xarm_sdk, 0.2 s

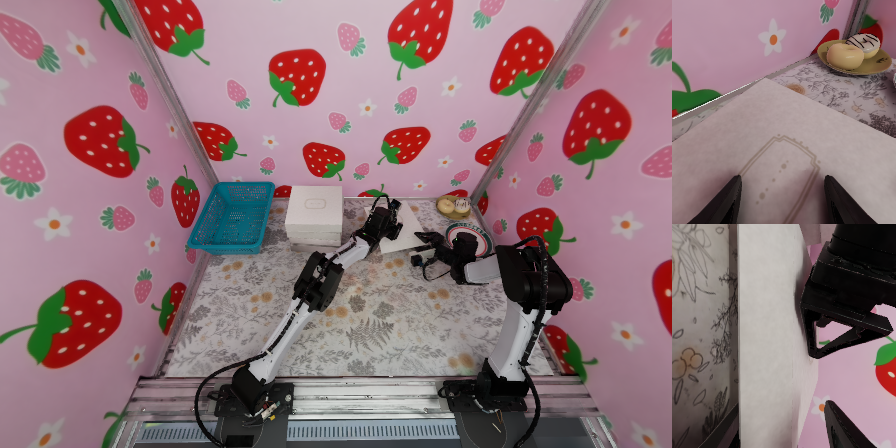R 482 -228 46, 76 57 -32, 33 9 94, 57. L 573 -150 56, 70 -60 -40, -65 -76 0, 61. Camera -51 89 798, 64 -1 -77, -1 -100 0
right.set_servo_cartesian([481.9, -228.4, 46.3, 108.9, -7.1, 124.7])
right.set_gripper_position(508)
left.set_servo_cartesian([573.1, -149.7, 56.3, -179.7, -66.7, -41.0])
left.set_gripper_position(544)

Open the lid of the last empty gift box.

right.set_servo_cartesian([484.9, -223.4, 56.8, 107.9, -7.4, 125.4])
right.set_gripper_position(512)
left.set_servo_cartesian([571.2, -148.5, 47.5, -179.5, -65.6, -41.5])
left.set_gripper_position(550)
